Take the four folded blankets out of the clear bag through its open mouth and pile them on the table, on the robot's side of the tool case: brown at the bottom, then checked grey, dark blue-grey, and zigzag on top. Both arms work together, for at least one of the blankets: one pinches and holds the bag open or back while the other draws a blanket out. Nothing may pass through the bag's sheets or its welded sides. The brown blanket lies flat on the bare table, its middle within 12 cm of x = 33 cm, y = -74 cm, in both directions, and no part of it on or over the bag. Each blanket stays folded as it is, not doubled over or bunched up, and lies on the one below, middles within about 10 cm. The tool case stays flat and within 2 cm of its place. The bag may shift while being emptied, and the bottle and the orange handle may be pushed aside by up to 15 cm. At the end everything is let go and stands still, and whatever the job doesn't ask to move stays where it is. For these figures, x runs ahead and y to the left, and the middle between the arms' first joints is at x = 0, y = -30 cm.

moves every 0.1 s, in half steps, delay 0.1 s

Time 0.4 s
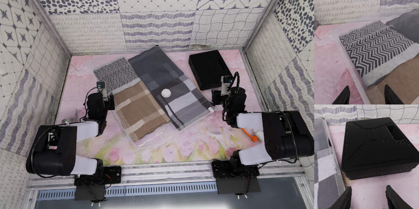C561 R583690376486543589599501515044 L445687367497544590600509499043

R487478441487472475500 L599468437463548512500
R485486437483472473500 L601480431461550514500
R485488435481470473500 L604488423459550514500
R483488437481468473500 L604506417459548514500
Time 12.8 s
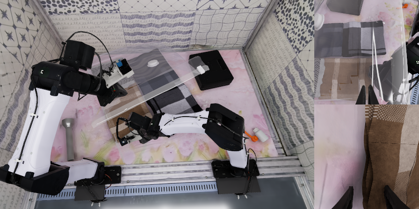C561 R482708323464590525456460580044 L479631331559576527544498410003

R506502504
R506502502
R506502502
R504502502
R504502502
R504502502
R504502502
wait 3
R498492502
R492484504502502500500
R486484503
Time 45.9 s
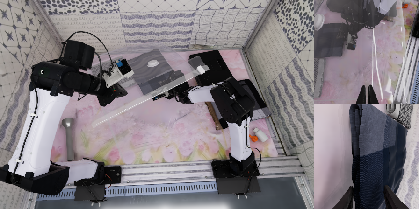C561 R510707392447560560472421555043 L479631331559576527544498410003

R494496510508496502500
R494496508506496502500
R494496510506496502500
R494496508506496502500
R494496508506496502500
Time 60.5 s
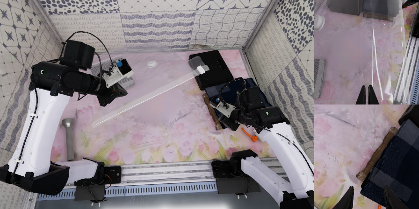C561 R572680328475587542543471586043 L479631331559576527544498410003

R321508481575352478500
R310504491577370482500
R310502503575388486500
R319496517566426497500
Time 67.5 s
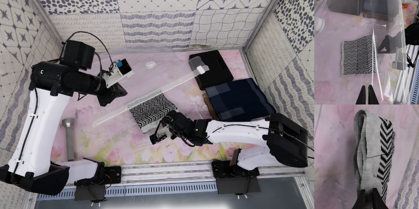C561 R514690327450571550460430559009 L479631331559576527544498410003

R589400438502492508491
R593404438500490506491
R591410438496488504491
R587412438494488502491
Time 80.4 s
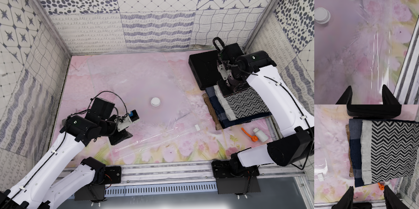C561 R582659350519595525593475525043 L477677313549584522543499410041

done
